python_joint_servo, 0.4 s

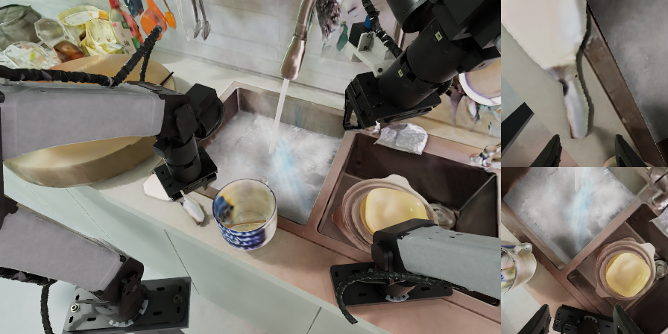R joints 14 54 71 -83 -2 1, 171 -182 412, 39 14 -91, 25 -97 -4, 56. L joints -34 79 45 -51 -7 -62, 201 120 223, 14 4 -99, 48 -88 3, 49. Camera -165 11 722, 64 -2 -77, -8 -100 -3
right.servo_j([0.245, 0.938, 1.244, -1.457, -0.034, 0.009])
right.gripper.move(0.056)
left.servo_j([-0.587, 1.371, 0.789, -0.894, -0.119, -1.089])
left.gripper.move(0.049)

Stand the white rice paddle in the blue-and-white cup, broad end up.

right.servo_j([0.233, 0.933, 1.240, -1.405, -0.003, 0.001])
left.servo_j([-0.580, 1.410, 0.773, -0.875, -0.158, -1.193])
left.gripper.move(0.050)
